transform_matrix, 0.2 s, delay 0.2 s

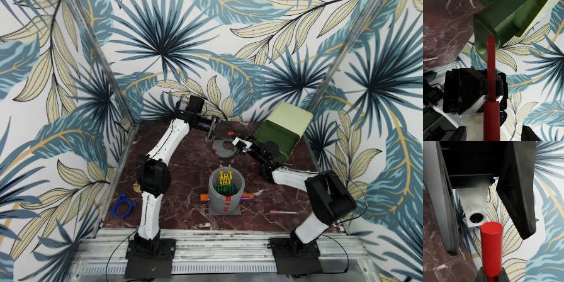R 423 -58 263, 70 70 10, 45 -55 70, 7. L 410 -24 297, -12 -94 -31, 63 -32 71, 47. Camera -99 68 890, 61 -2 -79, -1 -100 2
right matrix: -0.551 0.451 0.703 0.423 0.449 -0.550 0.704 -0.058 0.704 0.703 0.100 0.263; gripper: 0.007
left matrix: 0.766 0.631 -0.121 0.410 0.112 -0.317 -0.942 -0.024 -0.633 0.708 -0.313 0.297; gripper: 0.047

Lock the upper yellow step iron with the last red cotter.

right matrix: -0.548 0.449 0.706 0.423 0.452 -0.551 0.702 -0.058 0.704 0.704 0.099 0.263; gripper: 0.000
left matrix: 0.767 0.630 -0.120 0.411 0.112 -0.316 -0.942 -0.024 -0.631 0.709 -0.313 0.295; gripper: 0.003
